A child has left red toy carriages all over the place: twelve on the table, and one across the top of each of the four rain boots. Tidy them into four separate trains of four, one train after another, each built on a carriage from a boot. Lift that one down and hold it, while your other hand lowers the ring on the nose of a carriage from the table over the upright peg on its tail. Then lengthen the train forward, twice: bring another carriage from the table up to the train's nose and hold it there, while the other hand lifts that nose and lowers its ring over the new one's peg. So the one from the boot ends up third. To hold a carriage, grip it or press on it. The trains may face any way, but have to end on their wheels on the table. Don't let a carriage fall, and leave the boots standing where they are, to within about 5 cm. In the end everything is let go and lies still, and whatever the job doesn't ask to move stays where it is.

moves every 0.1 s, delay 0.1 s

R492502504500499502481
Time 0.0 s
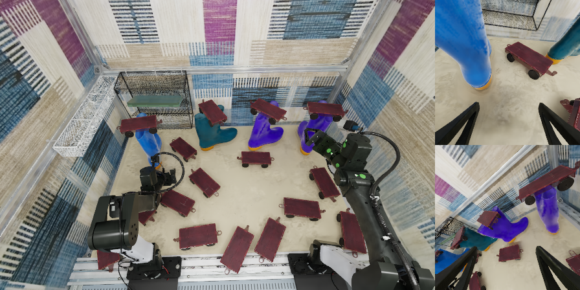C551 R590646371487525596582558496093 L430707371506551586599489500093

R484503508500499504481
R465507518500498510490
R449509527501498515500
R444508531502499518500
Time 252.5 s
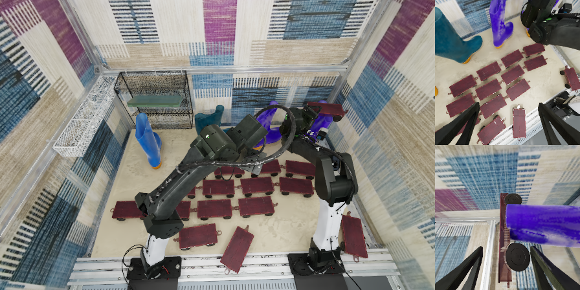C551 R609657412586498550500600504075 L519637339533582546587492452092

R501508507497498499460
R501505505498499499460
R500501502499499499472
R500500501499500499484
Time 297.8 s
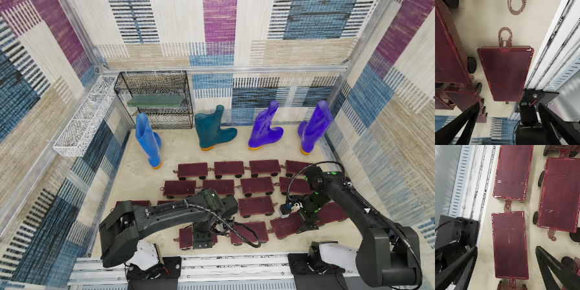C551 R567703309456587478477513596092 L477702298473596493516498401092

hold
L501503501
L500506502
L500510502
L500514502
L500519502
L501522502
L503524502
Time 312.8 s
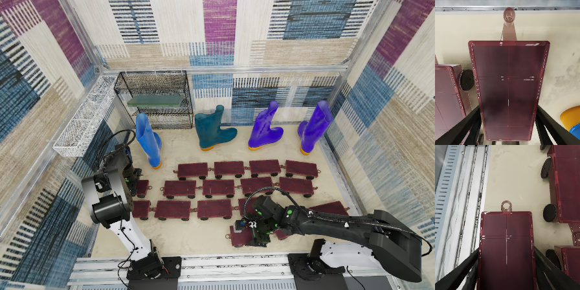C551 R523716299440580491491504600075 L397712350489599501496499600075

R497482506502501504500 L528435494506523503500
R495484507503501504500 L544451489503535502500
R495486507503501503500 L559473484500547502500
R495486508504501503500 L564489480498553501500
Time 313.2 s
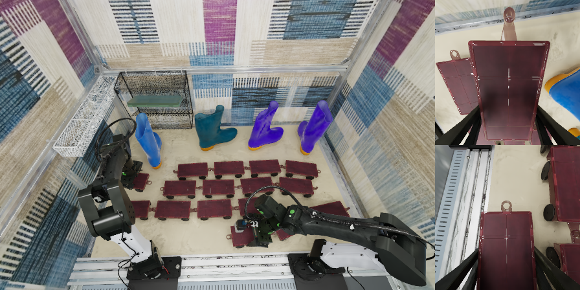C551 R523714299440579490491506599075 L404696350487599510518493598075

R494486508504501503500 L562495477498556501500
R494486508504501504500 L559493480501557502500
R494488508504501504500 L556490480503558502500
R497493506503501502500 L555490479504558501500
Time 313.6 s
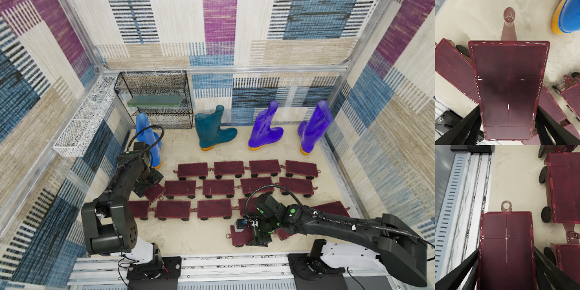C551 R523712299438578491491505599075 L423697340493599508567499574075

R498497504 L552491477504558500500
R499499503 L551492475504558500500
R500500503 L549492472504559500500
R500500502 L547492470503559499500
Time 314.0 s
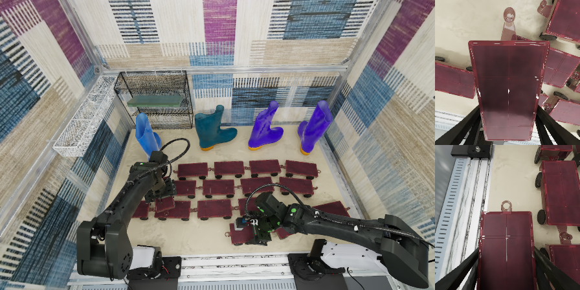C551 R522711300437577492491503600075 L440698332499599511597499524075

L544493466503558499500
L542493463502558499500
L539494460501558499500
L536493460501558499500
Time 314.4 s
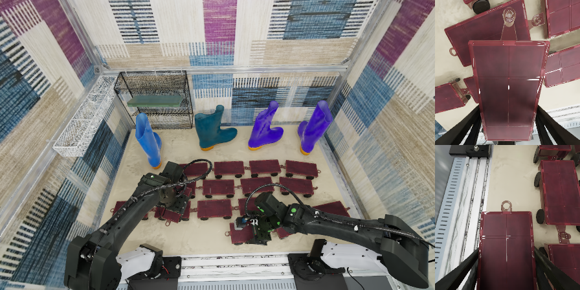C551 R522711300437578493492503600075 L453698321505599510594499465075

L533494459501558499500
L530494457501558498500
L527495457500556498500
L524497458500555498500
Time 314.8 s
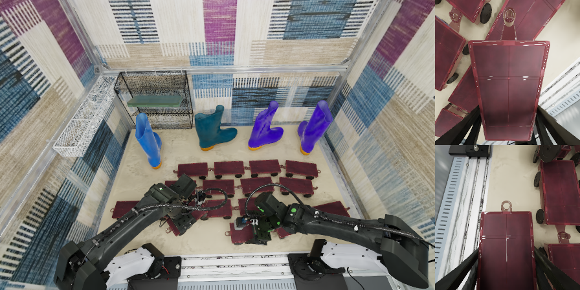C551 R522711301438578493492502600075 L464698309508600505557499418075

L520507466499546498500
L516518473499536497500
L512529484500522496500
L515534494501513495500
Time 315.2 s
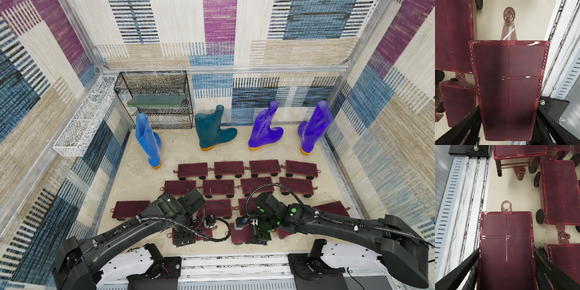C551 R522711301437578493492502600075 L468704298506600498516497401075

L517529501503507493500
L520522505503504492500
L520510506504503491500
L516505505503502493500
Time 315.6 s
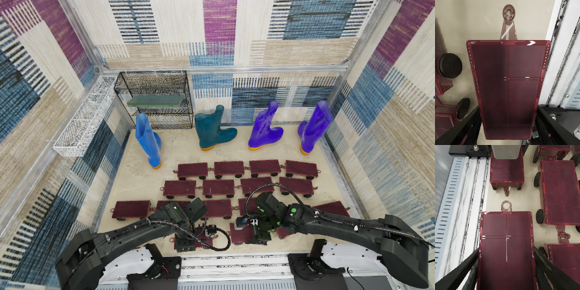C551 R522711301437578493492502600075 L469715297507600497509496400075

L510502503502501496500
L509502502502501496500
L509502502502501496500
R499500500 L509502503502501496500
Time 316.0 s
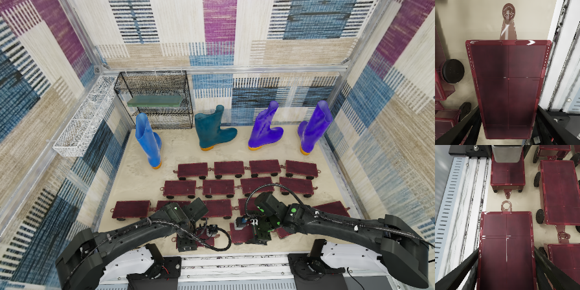C551 R522711301437578493492502600075 L470715297508600497509496400075

R495500500 L509502502502501496500
R491500499 L509502502502501496500
R487502499 L509502502502501496500
R485504498 L509502502502501496500
R487505499 L509502502502501496500
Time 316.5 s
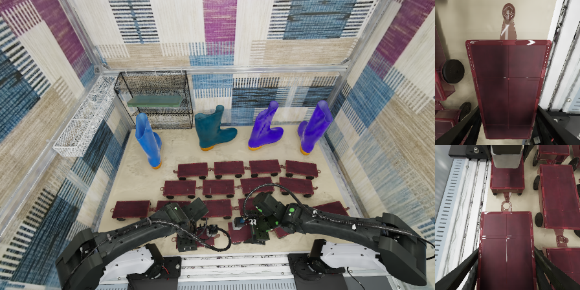C551 R520710301437578493491501600075 L470715297508600497509496400075

R489505500 L509502502502501496500
R493504501 L509502502502501496500
R495503501 L509502502502501496500
R497503500 L509502502502501496500
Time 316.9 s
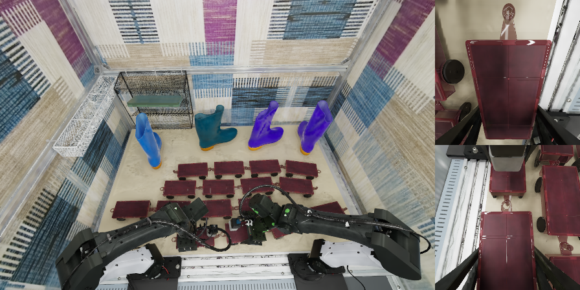C551 R517711300438578493491501600075 L470715297508600497509496400075

R498503500 L509502502502501496500
R498503499 L509502502502501496500
R499504499 L508502502502501496500
R499503499 L508502502502501496500
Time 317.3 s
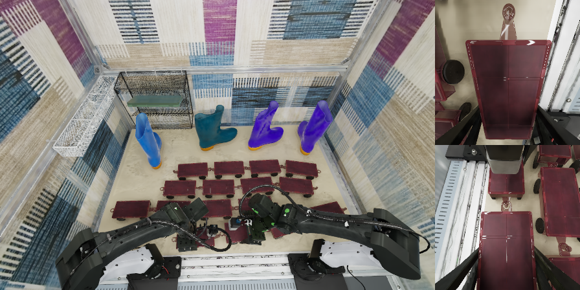C551 R517711301437577494491501600075 L470715297509600497508497400075

R500502499 L508502502502501496500
L508502502502501497500
L508502502502501497500
L508502502502501496500
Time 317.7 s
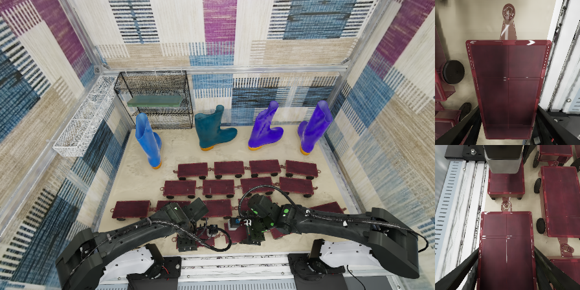C551 R516712301437578494492502600075 L470715297509600497508497400075

L508502503502501497500
L508502502501501497500
L507502502501501497500
L506501503502500497500
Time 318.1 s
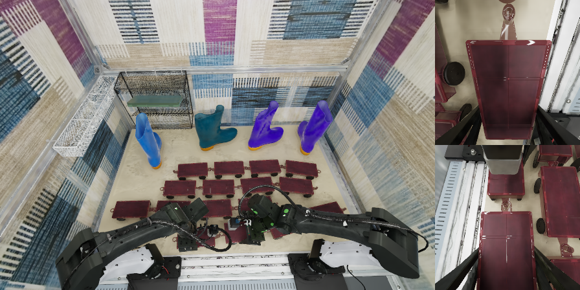C551 R516712301437577494492502600075 L471715297509600497508497400075

L506501503502500497500
L506502502502501497500
L506502502501501497500
L506502502501501497500
L506502502501501497500
L507502502502501497500
L507502502502501497500
L506502502502501497500
L506502502
L506502502
R499501499 L506502502
R498501498 L506502502
R497502498 L506502502
R495503498 L506502502
R496503500 L506502502
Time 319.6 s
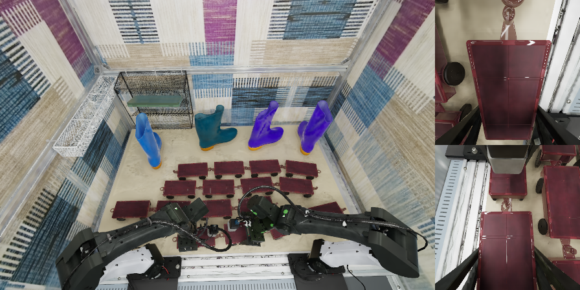C551 R516712300438578493491502600075 L471715297509600497508497400075

R496502501 L506502502
R497500502 L506502502
R497500501 L506502502
R498500501 L506502502
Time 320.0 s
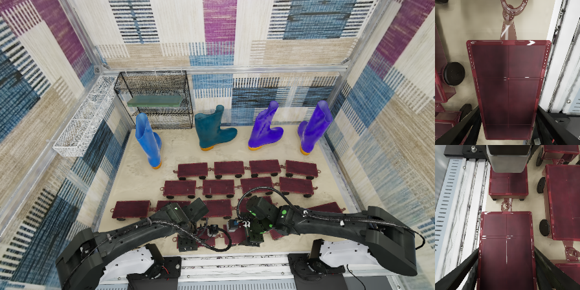C551 R516713300438578493491502600075 L471715297510600497508497400075

L506502502
L506502502
L506502502
L506502502
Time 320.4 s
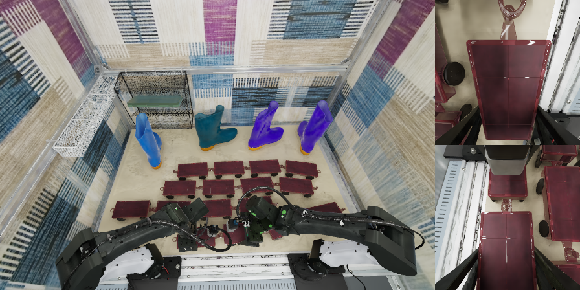C551 R515713300437578494492502600075 L471715297510600497508497400075

L506502502
L506502502
L506502502
R500501500 L506502502
R500502500 L506502502
R500503501 L506502502
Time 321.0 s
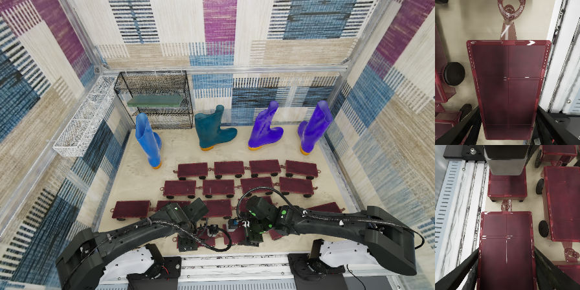C551 R515713300437578494492502600075 L471715297510600497508497400075

R500504500499500499500 L506502502
R501504500 L506502502
R501504500499500498500 L506502502
R501504500 L506502502
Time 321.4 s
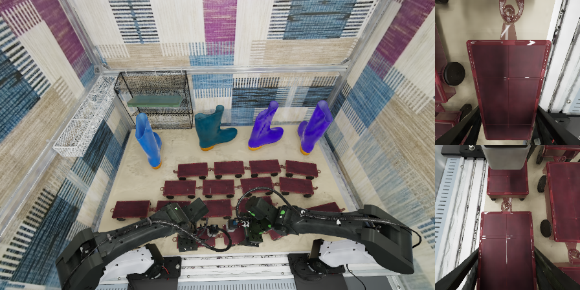C551 R515714300438578493492502600075 L471715297510600497508497400075

R502505499499500498500 L506502502
R502506499 L506502502
R503506499499500497500 L506502502
R503506499498500497500 L506502502
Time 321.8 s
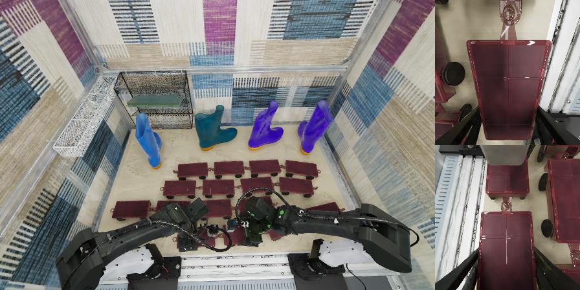C551 R515716300439579493492503600075 L471715297510600497508497400075

R503505498499500497500 L506502502
R503503498 L506502502
R503503498 L506502502
R503503498 L506502502
R503503498 L505502502
R503503498 L506502502
R503503499 L506502502
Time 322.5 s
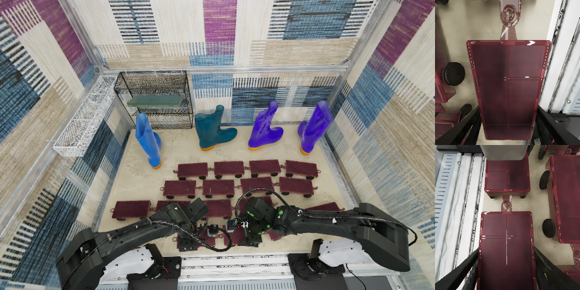C551 R515716300440579493492503600075 L471715297510599497508497400075

R503503499 L506502502
R503503499 L505502502
R500500500500500500500 L505502502
L506502502
L506502502
L506502502
R500500500500500500518 L505502502501500498519
R500500500500500500518 L505502502501500498519
R499499500500500501512 L505500502501501498512
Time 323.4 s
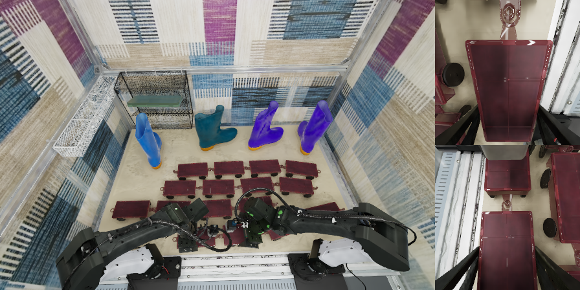C551 R515717300441580492492504600086 L471716297509600497508496400086

R498497501 L506496503502501497500
R498497501 L505495502
R498497501 L503496500
R498495501 L502495500
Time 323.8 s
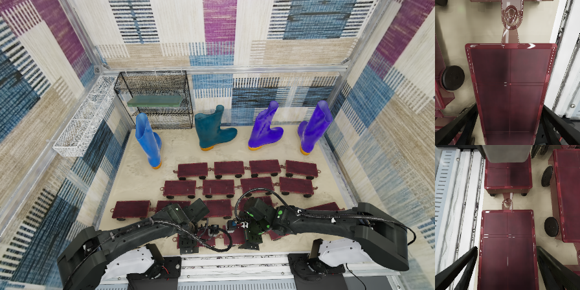C551 R516717300441580492493504600092 L472716297511599498508497400092

R497494502 L502495500
R497487502502500503500 L501490500
R497481502502500503500 L501485500
R497467502502500504500 L501472501
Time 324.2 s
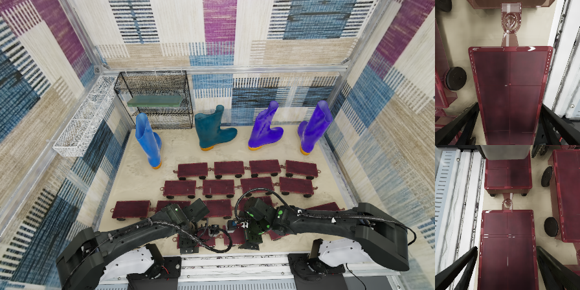C551 R516717300441580492493504600092 L473715298512599499507498400092

R497456503503500505500 L499464501
R506443503503500504500 L490454505
R518438501502500503500 L481449509498500502500
R532450499499500498500 L472453512497500503500
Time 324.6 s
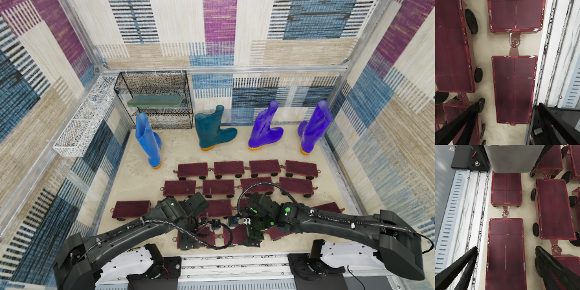C551 R515703300436576495493500600092 L474703301515599502507501400092

R542466497496499493500 L468460510496501504500
R536487494495498491500 L475476501494503504500
R526498491495496492500 L484488495494505503500
R514500490496496495500 L492497491494505502500
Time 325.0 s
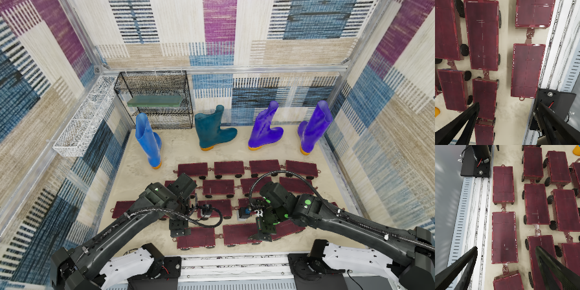C551 R524692302438578496495501600092 L467691307514599504510503401092

R507497494498497498500 L496499493495503501500
R502493497 L498499495496501500500
R500492499 L499498497497500500500
R499491500501498502500 L500498498497500500500
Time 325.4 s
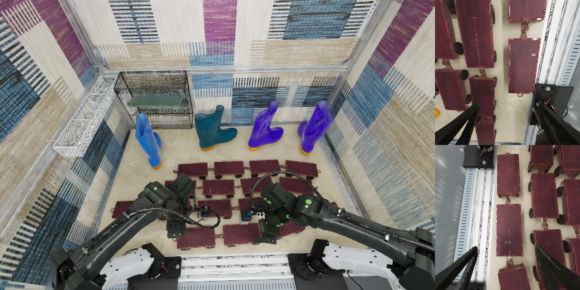C551 R527693300442581493494504600092 L465691305512599501507501400092

R498491500501498503500 L500498498
R498492501501498503500
R499494501
R500497500
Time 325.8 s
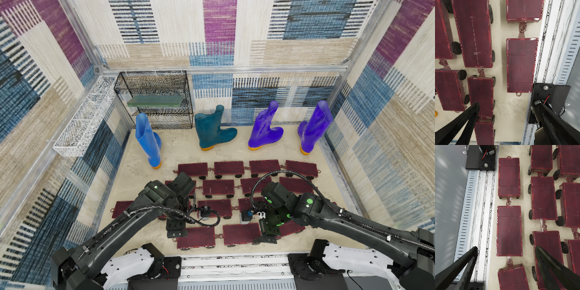C551 R526692300440580493492503600092 L465690305512599499507498400092

hold
hold
hold
hold
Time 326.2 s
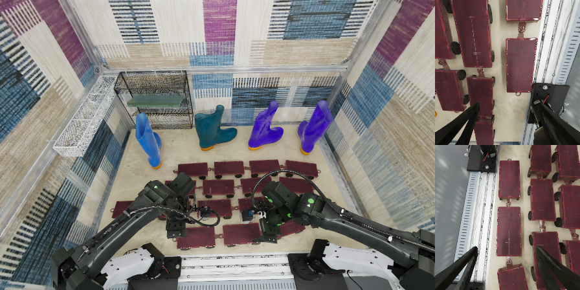C551 R526691300439579492492503600092 L465690305512599499507498400092

hold
hold
hold
hold
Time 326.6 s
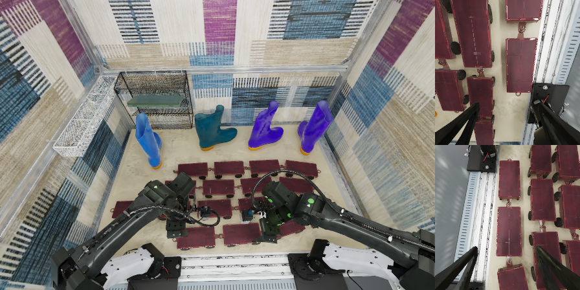C551 R526691300439579492492503600092 L465690305512599499507498400092

hold
hold
hold
hold
